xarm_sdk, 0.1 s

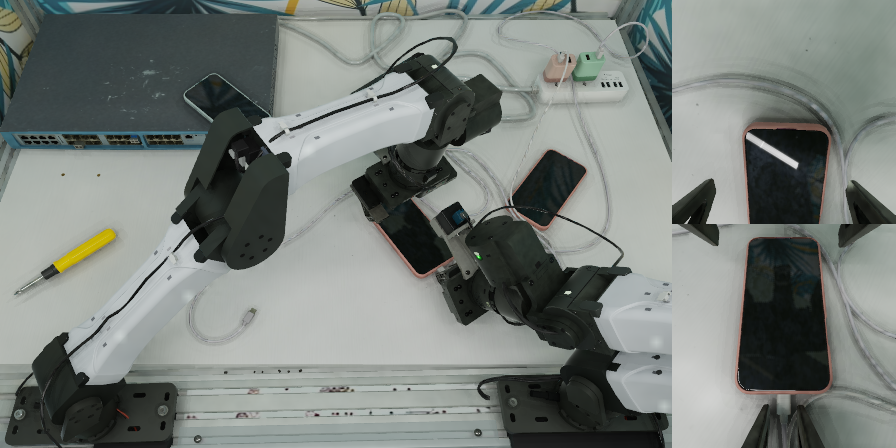R 183 -164 18, 55 33 -77, 52 -85 1, 19. L 294 -93 49, 14 11 -98, 54 -84 -2, 93. Camera -141 2 714, 51 -1 -86, -2 -100 -1
right.set_servo_cartesian([182.6, -164.3, 17.6, 179.6, -40.1, 31.8])
right.set_gripper_position(174)
left.set_servo_cartesian([293.7, -92.5, 48.9, -178.8, -10.1, 32.4])
left.set_gripper_position(846)

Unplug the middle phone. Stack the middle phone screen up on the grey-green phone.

right.set_servo_cartesian([184.3, -162.8, 16.4, 180.0, -40.3, 31.6])
right.set_gripper_position(175)
left.set_servo_cartesian([290.8, -100.0, 26.0, -179.6, -10.1, 32.0])
left.set_gripper_position(849)
